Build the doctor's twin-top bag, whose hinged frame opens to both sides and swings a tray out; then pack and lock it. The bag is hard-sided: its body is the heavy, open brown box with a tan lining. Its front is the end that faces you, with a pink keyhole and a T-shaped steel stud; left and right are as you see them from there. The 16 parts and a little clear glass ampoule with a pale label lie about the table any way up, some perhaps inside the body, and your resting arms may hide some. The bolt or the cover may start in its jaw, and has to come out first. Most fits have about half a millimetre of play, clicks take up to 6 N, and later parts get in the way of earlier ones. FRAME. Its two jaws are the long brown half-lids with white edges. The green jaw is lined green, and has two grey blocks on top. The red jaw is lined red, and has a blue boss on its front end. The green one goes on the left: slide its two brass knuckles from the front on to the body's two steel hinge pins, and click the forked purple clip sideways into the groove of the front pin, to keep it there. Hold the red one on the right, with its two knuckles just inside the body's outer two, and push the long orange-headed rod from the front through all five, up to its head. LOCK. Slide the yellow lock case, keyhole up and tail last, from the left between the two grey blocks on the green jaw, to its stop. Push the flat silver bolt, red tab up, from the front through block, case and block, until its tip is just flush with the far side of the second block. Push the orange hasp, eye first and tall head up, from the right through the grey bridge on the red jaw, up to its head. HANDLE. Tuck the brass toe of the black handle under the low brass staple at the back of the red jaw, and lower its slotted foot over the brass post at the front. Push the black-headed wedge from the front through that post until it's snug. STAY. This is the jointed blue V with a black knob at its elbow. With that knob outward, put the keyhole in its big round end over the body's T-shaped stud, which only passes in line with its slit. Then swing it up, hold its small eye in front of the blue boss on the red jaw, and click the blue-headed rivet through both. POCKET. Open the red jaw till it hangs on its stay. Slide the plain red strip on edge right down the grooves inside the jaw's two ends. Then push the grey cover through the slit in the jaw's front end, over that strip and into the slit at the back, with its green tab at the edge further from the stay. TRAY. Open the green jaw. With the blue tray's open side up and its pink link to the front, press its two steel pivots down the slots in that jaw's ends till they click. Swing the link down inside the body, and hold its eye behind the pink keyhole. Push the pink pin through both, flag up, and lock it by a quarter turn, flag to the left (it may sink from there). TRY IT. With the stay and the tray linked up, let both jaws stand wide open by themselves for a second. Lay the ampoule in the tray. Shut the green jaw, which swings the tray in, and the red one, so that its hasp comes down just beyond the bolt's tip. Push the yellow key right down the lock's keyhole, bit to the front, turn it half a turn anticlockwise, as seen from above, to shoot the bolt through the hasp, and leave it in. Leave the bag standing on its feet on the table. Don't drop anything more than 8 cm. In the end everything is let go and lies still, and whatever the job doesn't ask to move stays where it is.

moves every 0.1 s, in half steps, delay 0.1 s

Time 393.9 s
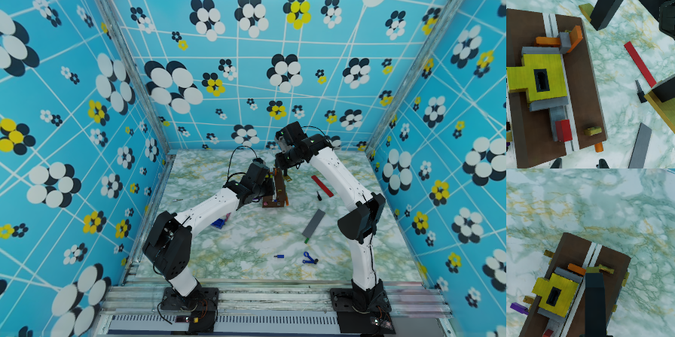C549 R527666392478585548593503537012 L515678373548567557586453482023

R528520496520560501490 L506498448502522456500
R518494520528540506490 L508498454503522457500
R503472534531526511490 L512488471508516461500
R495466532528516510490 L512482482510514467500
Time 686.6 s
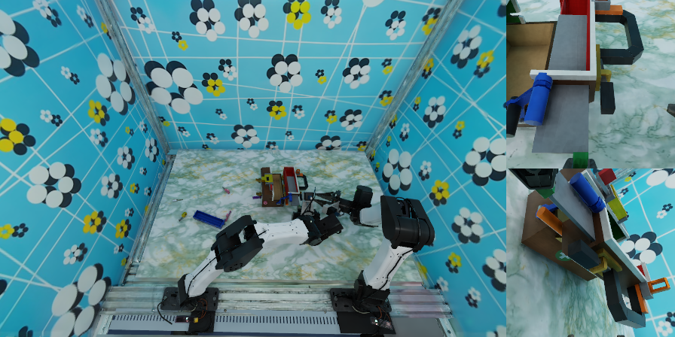C549 R566698374411514544512416552025 L546695359495550587600507502010

L492502546505496504491
L490502547505494504491
L492502546505494504492
L490500547505494504492
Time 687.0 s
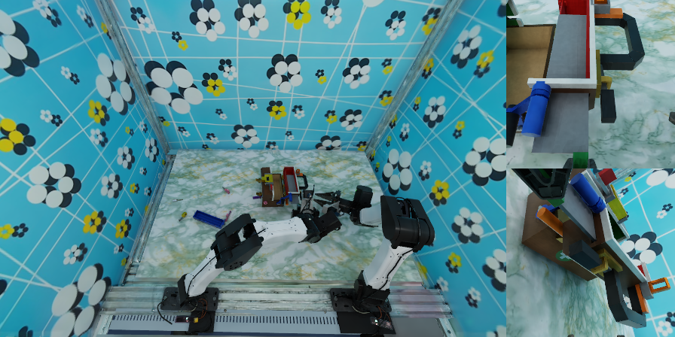C549 R566698374411514544512416552025 L546695361495550586600507502009

L500500500500500500492
hold
hold
hold
hold
L500500500
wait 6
L499498506
L498498511503498501492
L497498517504496502492
L495496522504494502492
L494496528505492504492
L495496529505494504492
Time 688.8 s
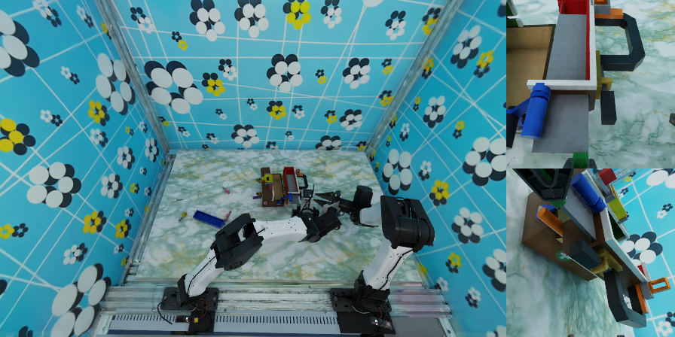C549 R566698374411514544512416552025 L546695362495550586600507502009

L494494535507494503492
L495494539507494503492
L494494542507494503492
L495494547507494503492
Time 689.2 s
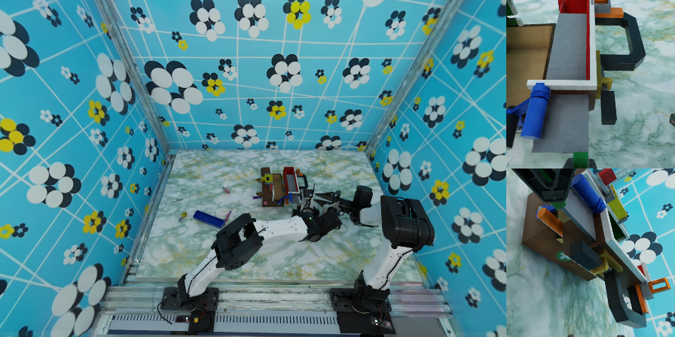C549 R566698374411514544512416552025 L546695362495551586600507502009

L492494550507494503492
L492494550507494503492
L491494552507496503492
L491494556507496503492
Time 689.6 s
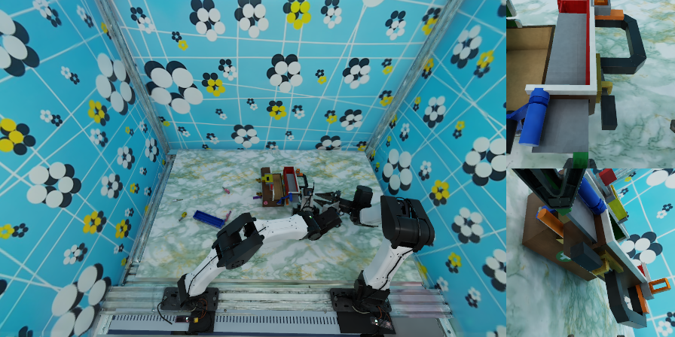C549 R566698374411514544512416552025 L546695363494551586600507503009

L492494553507496503492
L492494558507496503492
L492494558508494504492
L492494553508494504492
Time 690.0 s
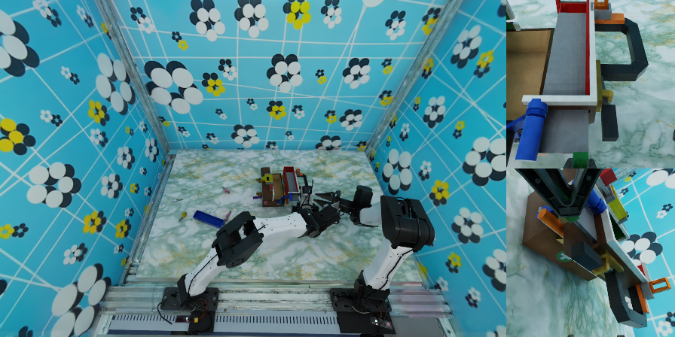C549 R566698374411514544512416552025 L546695366495551586600506502009

L494496549508496504492
L497500540505498504492
L497500535506498506492
L497500535506498506492
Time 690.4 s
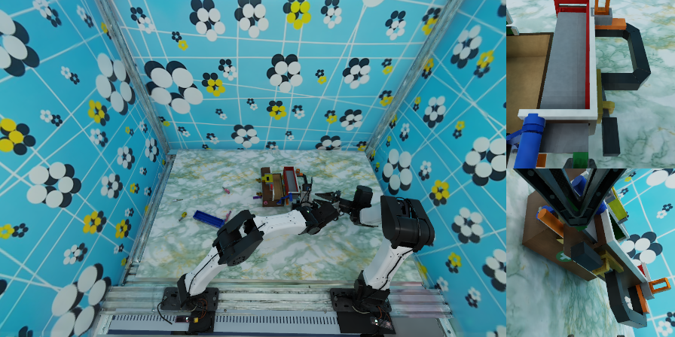C549 R566698374411514544512416552025 L546695368494551586600507502009

L499498534507498503492
L498498533507498503492
L498498533507498503492
L498498533507498503492
L498498533507498503492
L498498533507498503492
L498498530505498504492
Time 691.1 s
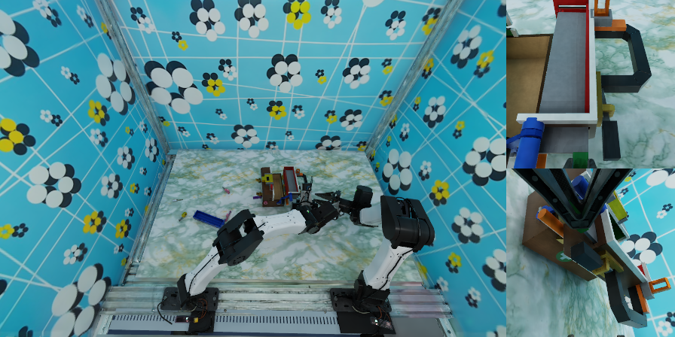C549 R566698374411514544512416552025 L546695369494551586600507502009

L498500523505498504492
L498498516505498504492
L498498508
L498498508
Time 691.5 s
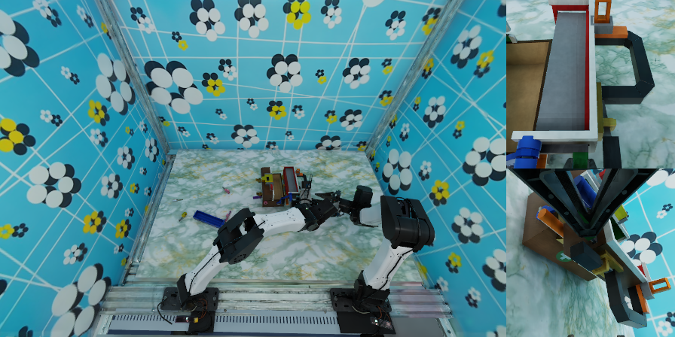C549 R566698374411514544512416552025 L546695372494551586600508502009

L498498508
L494498513504496499492
L489498517503494498492
L484496527506492498492
L481494536508490497492
L480494535506490498492
L482494531507490500492
L481494529507490500492
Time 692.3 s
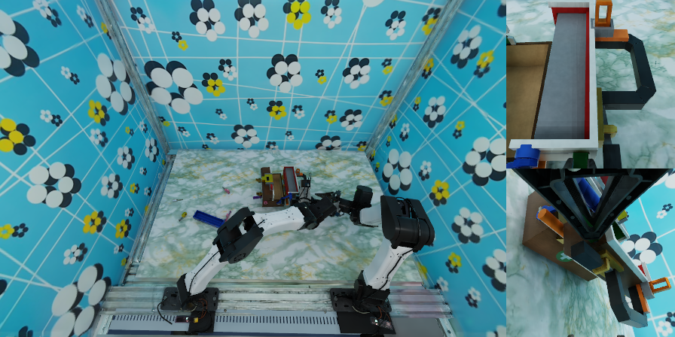C549 R566698374411514544512416552025 L546695373495551586600507502009

L481494529507490500492
L487496523506494501492
L490498518506494501492
L494498513506496501492
L497500509503496501492
L499502506503498501492
L503502501501500502492
L505504497
L505504497
L505504497
L505504497
L505504497
L505504497
L503504498
L503502498
L503502498
L502502496
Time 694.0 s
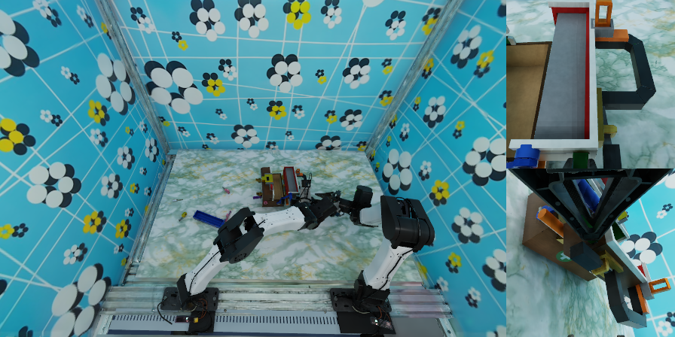C549 R566698374411514544512416552025 L546695373494551586600508502009

L503502498
L503502498
L503502498
L502502496
L502502496
hold
hold
L503502498
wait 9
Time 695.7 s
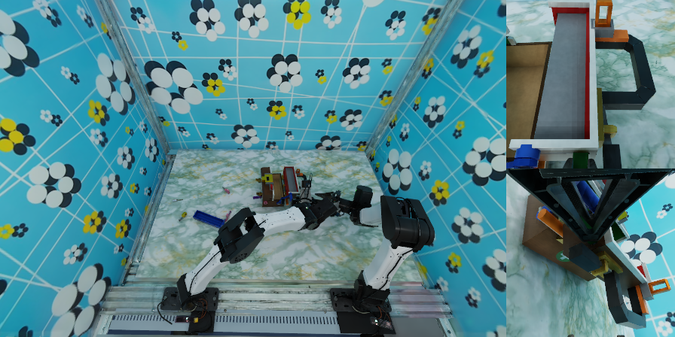C549 R566698374411514544512416552025 L546695373494550586600508503009

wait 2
L500500500500500500514
L500500500500500500505
hold
L502506496497502499495
L502508496
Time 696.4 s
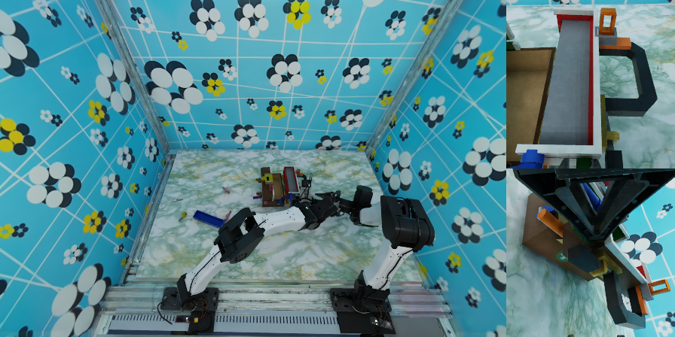C549 R566698374411514544512416552025 L546694373493548587600508504014

L502510496496504501500
L502508496496504501500
L501510494494504502500
L501510494494504502500
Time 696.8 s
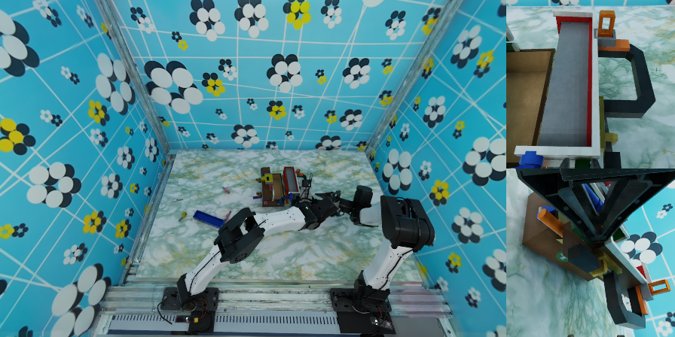C549 R566698374411514544512416552025 L546694374493548587600507504014

L501510494494504502500
L501510494494504502500
L501510494494504502500
L501510494494504502500
L501510494494502502500
L501510494494502502500
L501510494494502499500
L501510494
L501510494
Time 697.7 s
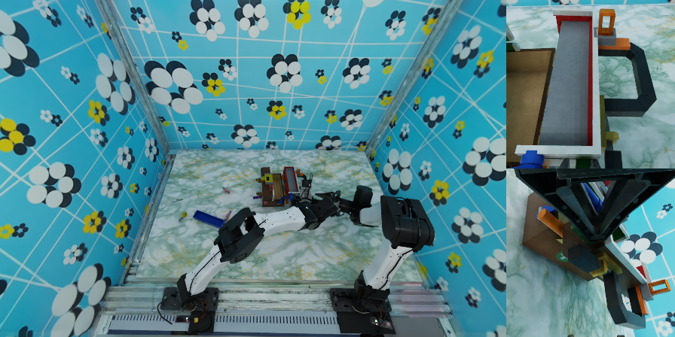C549 R566698374411514544512416552025 L546694373493548587600508504014

L502510496
L501510494
L502508496
L501510494
L501508494
L501510494
L502508496
L502508496
L501510494
L501508494
L502508496
L503504486
L504498476
L503480465
L501462458
L491418475487508506500
L479372502481512508500
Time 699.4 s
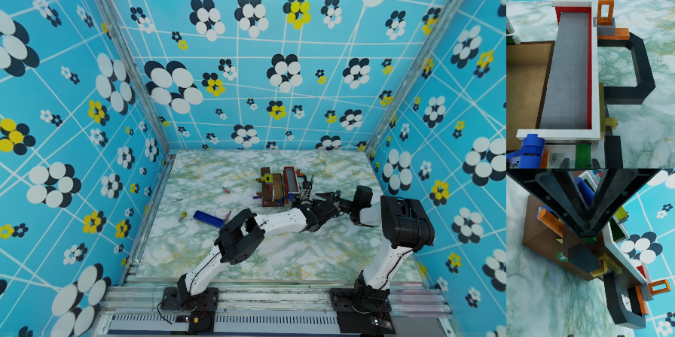C549 R566698374411514544512416552025 L546694370492551586599512502014

L461360532463528517500
L439374552447542525500
L417418557440562530500
L414458544436578530500
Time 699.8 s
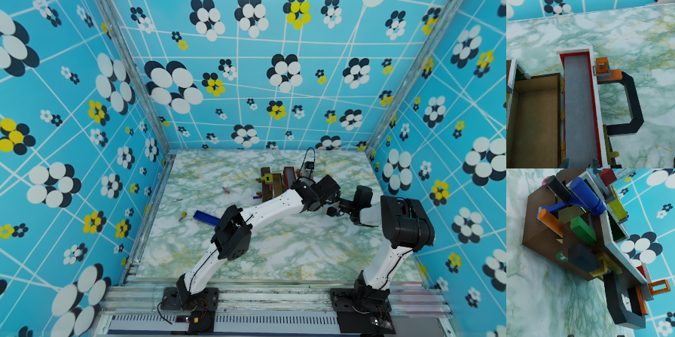C549 R566698374411514544512416552025 L543673379499561579599514491014

L424496519440596522500
L444494506449608510500
L453492495459614496500
L461486492467616486500
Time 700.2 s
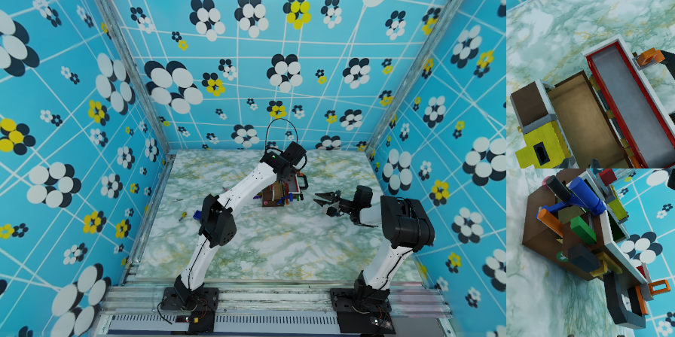C549 R566698374411514544512416552025 L525672391518583553583516447014

L462494486472616475540
L462500482475616466540
L463512484488612453539
L463530484498608442518
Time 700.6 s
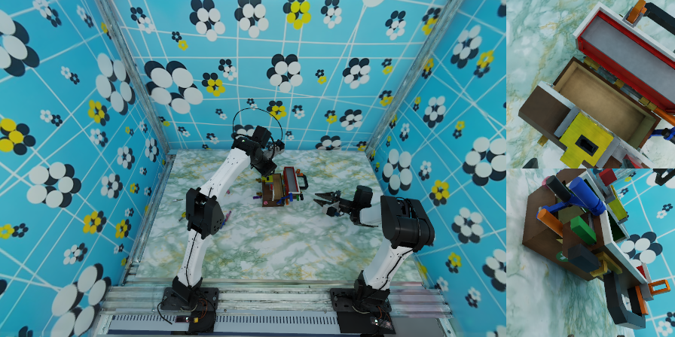C549 R566698374411514544512416552025 L513673395542585531556503417057

L470550479507592441509
L482544483517576439500
L503532486523558444500
L516514492526544449500
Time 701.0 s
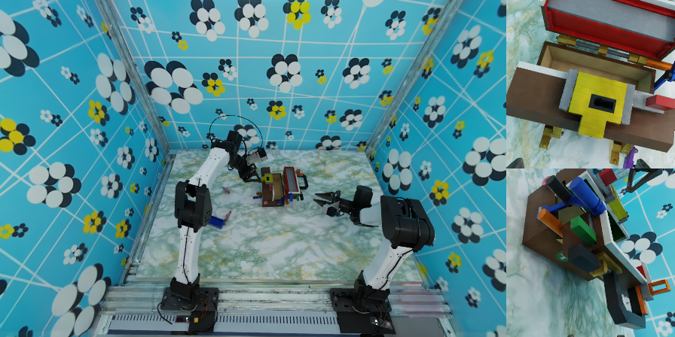C549 R566698374411514544512416552025 L502685395566575509522492403070

L532496494521532460500
L539488494515524468500
L539484494510516475500
L536494489502512482500
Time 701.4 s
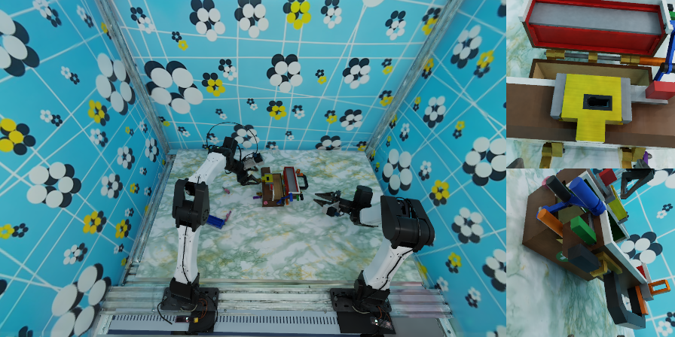C549 R566698374411514544512416552025 L503688396576565507509500400070

L529498486497508485500
L525496484496508486500
L523498480494508487500
L520498480493508486500
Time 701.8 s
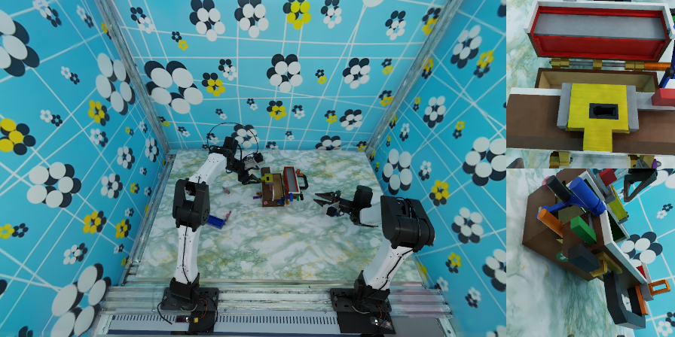C549 R566698374411514544512416552025 L505687397577563508507504400070

L520498480491508487500
L520496480491508487500
L520496480492508488500
L520494480492508488500
L518494481492508488500
L518494481492508488500
L520494480492508488500
L520496480491508487500
L518496481491506487500
L518494481492506488500
L518496481492506488500
L518496481492508488500
L520496480492508488500
L520496480491506487500
L518496481492506488500
L520496480492508488500
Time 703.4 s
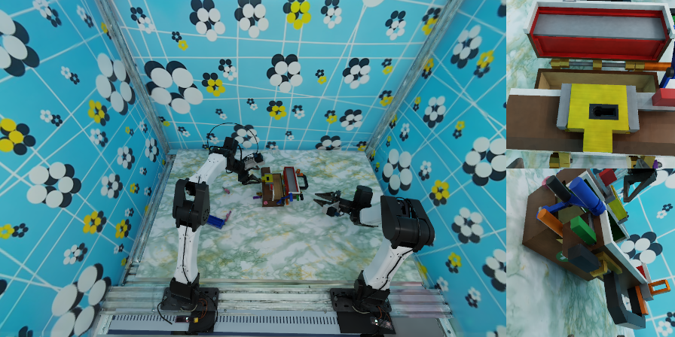C549 R566698374411514544512416552025 L505688397577563508507504400070

L518494481492508488500
L520494480491506487500
L520494480491506487500
L518494481491506487500
L520494480492508488500
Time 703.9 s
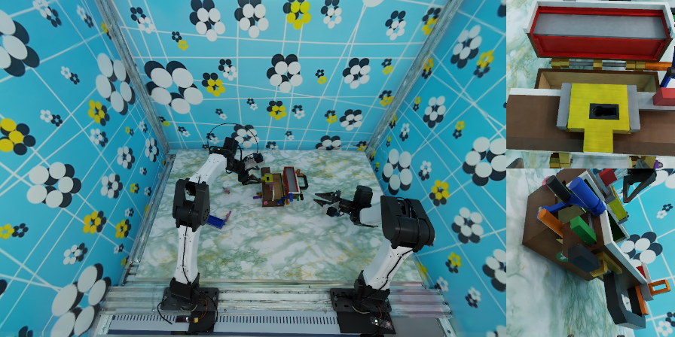C549 R566698374411514544512416552025 L505688397577563508507504400070

L520494480492508488500
L523494480492508488510
L527496480491508487510
L535500480491508487505
L538504482491508487500
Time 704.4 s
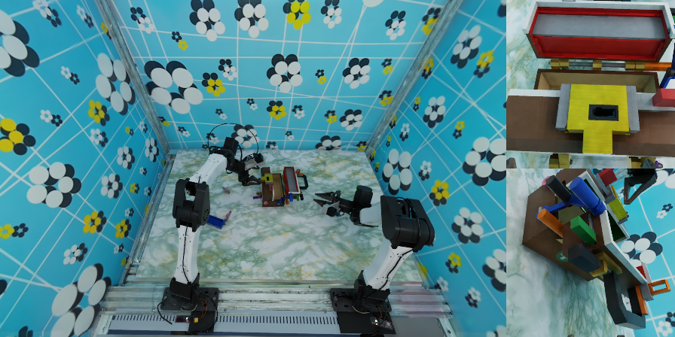C549 R566698374411514544512416552025 L505688397578563508507504400080

L540508481492508488500
L537510483491506489500
L535510484491504489500
L528510484491504489500
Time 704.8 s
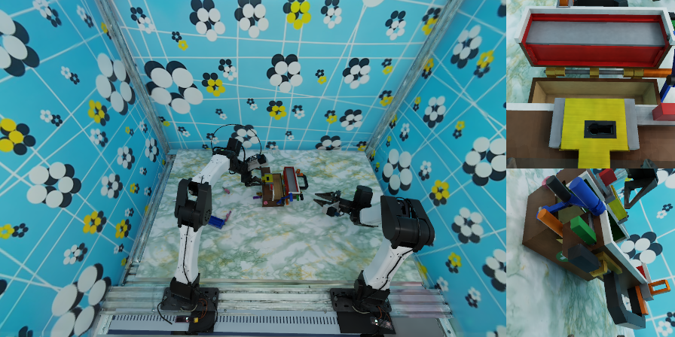C549 R566698374411514544512416552025 L509689396578562507505505400080

L528512484491504489500
L528514484489504490500
L526512485489504490500
L522510483489504490500
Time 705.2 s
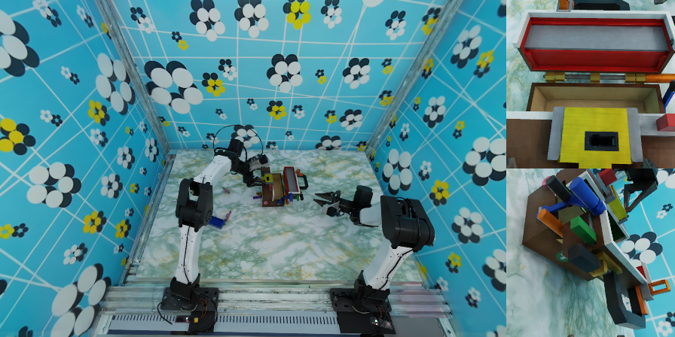C549 R566698374411514544512416552025 L510690397579561507506505400080

L518506483492504491500
L516502485492504491500
L517504482492504491500
L515502483492506491500
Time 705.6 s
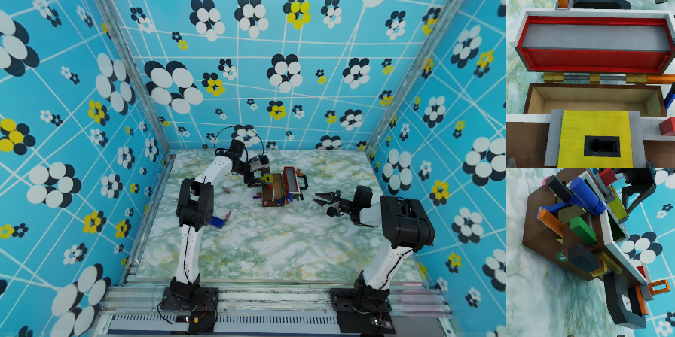C549 R566698374411514544512416552025 L511691397579561507506504400080

L515502483492506491500
L515500483492506491500
L515500483492504491500
L517500482492506491500
L515500483492506491500
L517500482492506491500
L515500483492506491500
L517500482492506491500
L517500482492506491500
L515500483492504491500
L515500483492506491500
L515500483492506491500
L515500483492506491500
L517500482492506491500
L515500483492506491500
L515500483492506491500
L515500483492504491500
L517500482492506491500
L517500482492506491500
L519500478489506490500
L521500474488508489500
L517500479488506489500
L512500482491504489500
L512500485492504491500
L510500486492504491500
L510500486492504491500
L510500486492504491500
L512500485492504491500
L512500485492504491500
L513500484492504491500
L513500484492504491500
L513500484492504491500
L512500485492504491500
L512500485492504491500
L509500485493504493500
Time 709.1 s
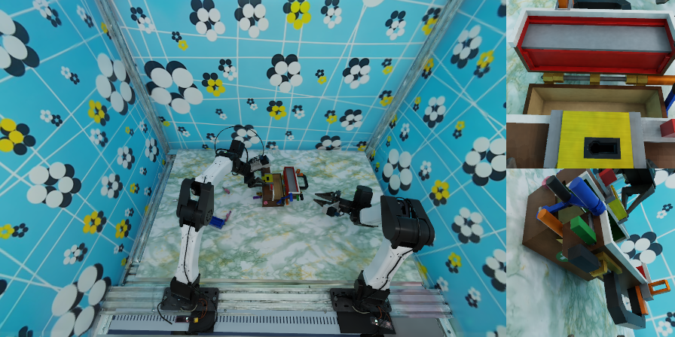C549 R566698374411514544512416552025 L511691397579561507506504400080

L510500486493504493500
L510500486493504493500
L510500486493504493500
L508500487493504493500
L508500487493504493500
L508500487493504493500
L507500488493504493500
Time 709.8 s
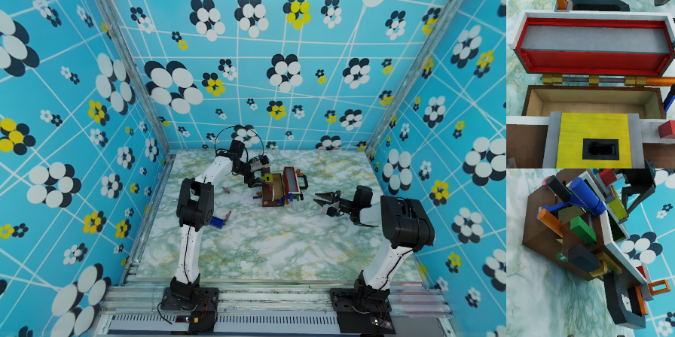C549 R566698374411514544512416552025 L512691397579561507506504400080

L507502488494504494500
L507502488494504494500
L507502488494504494500
L507502488492502496500
L507502488492502496500
L507504488494502494500
L505504489494502494500
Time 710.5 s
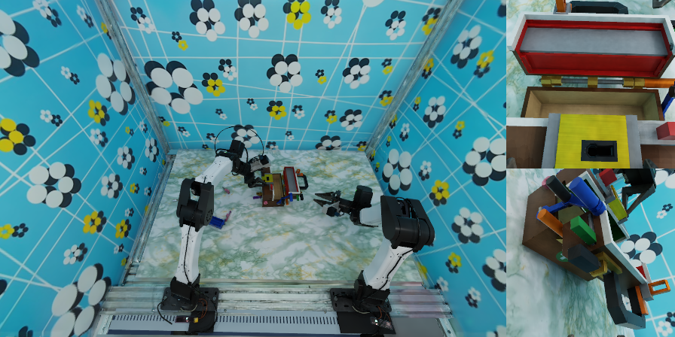C549 R566698374411514544512416552025 L512691396580560506506503400080

L505502489495504496500
L506498491495504496500
L506498491495504496500
L508496487495504496500
L509494485495504496500
L507494488495504496495
L502496492495502496495
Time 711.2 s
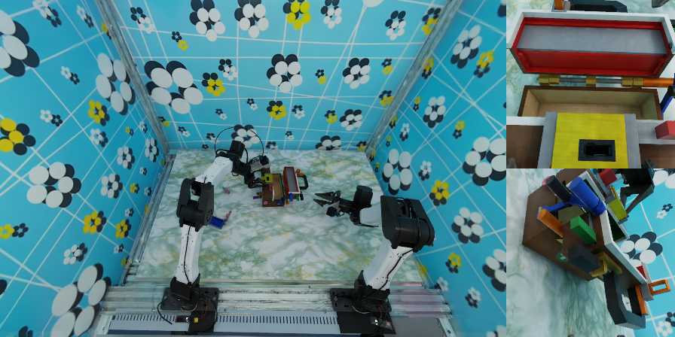C549 R566698374411514544512416552025 L512691396580560506506502400079

L502496492495502496494
L503496493497502495494
L504496492497504495494
L506496491497504495494
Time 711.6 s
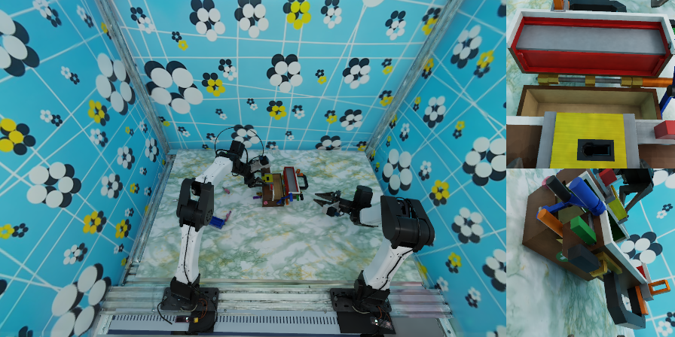C549 R566698374411514544512416552025 L512691396580560505506502400070

L506496491498504497494
L506494494498504497494
L505494497499502496494
L506494498499502496494
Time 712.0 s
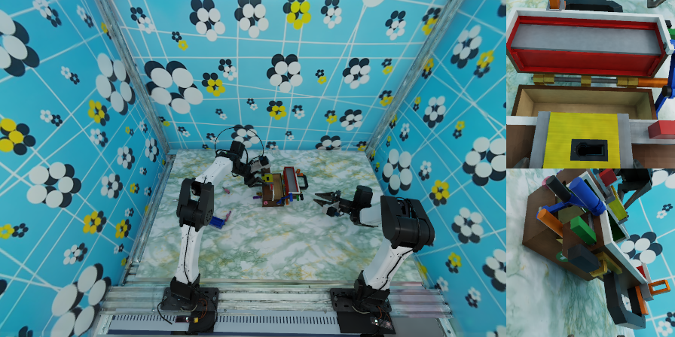C549 R566698374411514544512416552025 L512691395580560504505500400062

L504494499502502496494
L504494499502502496495
L504494499502502496495
L504494499502502496507
